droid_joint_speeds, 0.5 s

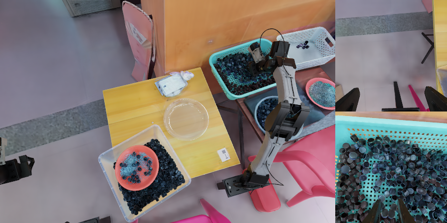R joints -26 128 118 -49 -20 -31, 523 -593 120, 59 8 -80, 17 -98 3, 25. L joints 13 77 98 -85 6 12, 275 445 272, 45 0 -89, -1 -100 0, 92. Camera 51 -28 966, 37 -10 -92, -26 -96 0

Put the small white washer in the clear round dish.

[0.22, -0.22, -0.17, -0.11, -0.02, -0.14, 0.72, 0.00, 0.00, 0.00, 0.00, 0.00, 0.00, 0.00]
